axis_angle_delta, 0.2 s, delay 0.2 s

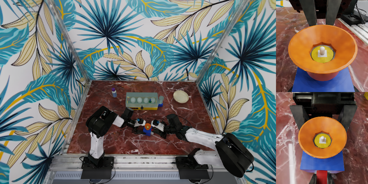R 195 -68 62, 18 76 -62, 96 -27 -4, 14. L 210 -10 38, -27 -91 -31, -96 28 2, 56. Camera -106 55 889, 62 -1 -78, 0 -100 1

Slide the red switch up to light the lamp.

right position: 0.4 0.0 0.1; rotation: 0.65 -0.72 0.25 4.0; gripper: 0.0
left position: 0.1 -0.1 0.0; rotation: 0.61 -0.68 0.40 2.7; gripper: 4.6
